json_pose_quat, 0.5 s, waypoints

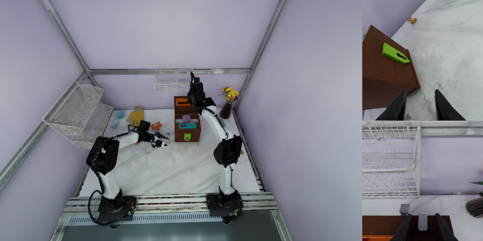R 567 -156 331, 88 -1 -47, -1 -100 1, 30. L 347 37 104, -2 -89 -46, -76 31 -57, 39. Camera -109 -49 904, 63 -2 -78, -3 -100 0
{"right": {"position": [0.567, -0.156, 0.331], "rotation": [0.004, 0.857, -0.001, 0.515], "gripper": 0.030}, "left": {"position": [0.347, 0.037, 0.104], "rotation": [0.227, 0.351, -0.777, 0.470], "gripper": 0.039}}

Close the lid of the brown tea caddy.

{"right": {"position": [0.567, -0.155, 0.330], "rotation": [0.004, 0.858, -0.002, 0.513], "gripper": 0.020}, "left": {"gripper": 0.040}}
